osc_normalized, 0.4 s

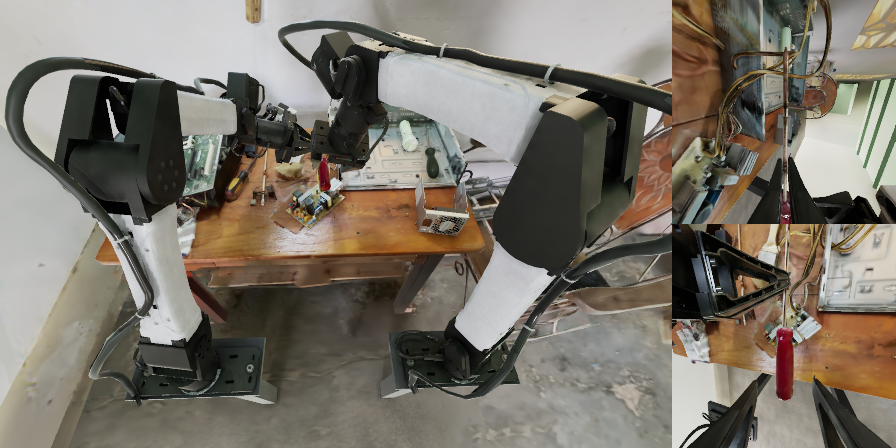R 341 -4 176, 28 26 -92, 6 -96 -26, 54. L 449 21 143, 19 -91 -38, 4 -38 92, 4. Camera -81 5 560, 58 -4 -81, -4 -100 2

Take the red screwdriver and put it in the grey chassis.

[0.003, 0.001, -0.009, -0.002, 0.007, 0.005, -0.17, -0.001, -0.001, 0.008, -0.004, -0.001, -0.003, 1.00]
